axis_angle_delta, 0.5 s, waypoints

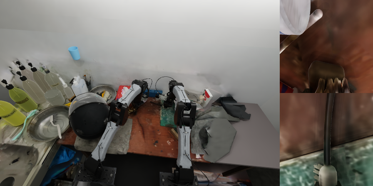R 507 -187 23, 5 16 -99, 95 -31 -1, 17. L 466 58 34, -1 12 -99, -70 -71 -8, 40. Camera -119 0 837, 68 3 -73, 8 -100 3

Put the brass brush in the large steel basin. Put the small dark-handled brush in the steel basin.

right position: -0.6 1.7 3.4; rotation: 0.94 -0.05 0.34 1.1; gripper: 0.0
left position: -0.7 4.1 11.5; rotation: -0.35 -0.93 -0.10 8.2; gripper: 0.0
